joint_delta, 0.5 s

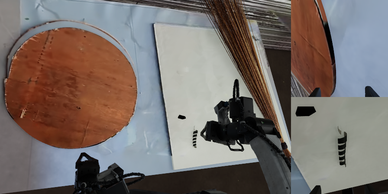R joints -8 80 62 -68 1 7, 242 -335 119, 8 -3 -100, -27 -96 0, 48. L joints -68 82 33 -25 -40 27, 191 113 38, 68 5 -73, -73 1 -68, 51. Camera 147 203 871, 29 -36 -89, -11 -93 34

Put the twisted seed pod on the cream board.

R500500500500500500501 L493476518464462474501
